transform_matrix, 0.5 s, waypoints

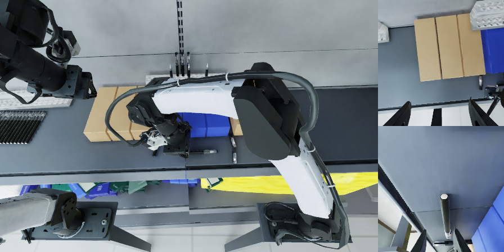R 206 11 30, 3 -31 -95, 100 -8 5, 32. L 259 280 229, 47 -3 -88, -6 -100 0, 70. Camera -84 0 557, 59 0 -80, 1 -100 0
right matrix: 0.091 0.995 0.027 0.206 0.949 -0.079 -0.305 0.011 -0.302 0.053 -0.952 0.030; gripper: 0.032
left matrix: 0.882 -0.063 0.467 0.259 -0.058 -0.998 -0.025 0.280 0.468 -0.005 -0.884 0.229; gripper: 0.070

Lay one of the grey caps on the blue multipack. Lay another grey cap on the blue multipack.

right matrix: 0.507 0.855 0.111 0.208 0.858 -0.488 -0.159 -0.027 -0.082 0.176 -0.981 0.053
left matrix: 0.881 -0.021 0.472 0.241 -0.023 -1.000 0.000 0.229 0.472 -0.011 -0.881 0.167; gripper: 0.053
